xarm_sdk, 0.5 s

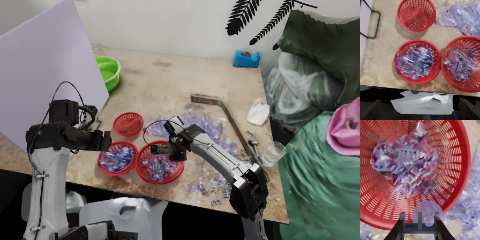R 336 58 145, 19 29 -94, 95 17 25, 36. L 273 326 317, 50 0 -87, 1 -100 1, 92. Camera -68 3 879, 64 4 -77, 8 -100 1
right.set_servo_cartesian([336.3, 57.8, 144.8, 165.3, -14.3, 103.6])
right.set_gripper_position(327)
left.set_servo_cartesian([272.6, 325.8, 316.7, 179.3, -29.8, 1.1])
left.set_gripper_position(850)

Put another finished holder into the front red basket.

right.set_servo_cartesian([353.6, 98.1, 94.1, 162.4, -6.8, 103.1])
right.set_gripper_position(290)
left.set_servo_cartesian([272.6, 325.7, 316.9, 179.3, -29.9, 1.0])
